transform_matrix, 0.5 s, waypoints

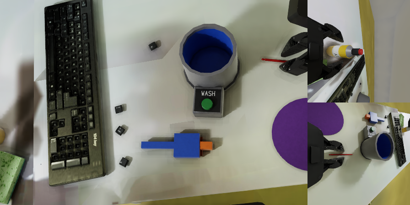R 450 -360 12, 16 50 -85, 95 -30 0, 23. L 392 369 37, 89 -34 -32, -36 -93 0, 76. Camera 117 -222 849, 31 18 -93, -9 -97 -22
right matrix: 0.257 0.953 0.159 0.450 0.812 -0.302 0.499 -0.360 0.524 0.001 -0.852 0.012; gripper: 0.023
left matrix: 0.298 -0.356 0.886 0.392 -0.111 -0.935 -0.338 0.369 0.948 0.003 -0.318 0.037; gripper: 0.076

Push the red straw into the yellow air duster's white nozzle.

right matrix: 0.253 0.954 0.160 0.451 0.813 -0.299 0.500 -0.359 0.525 0.004 -0.851 0.011; gripper: 0.000
left matrix: 0.298 -0.359 0.885 0.391 -0.113 -0.933 -0.341 0.367 0.948 0.002 -0.319 0.036; gripper: 0.009
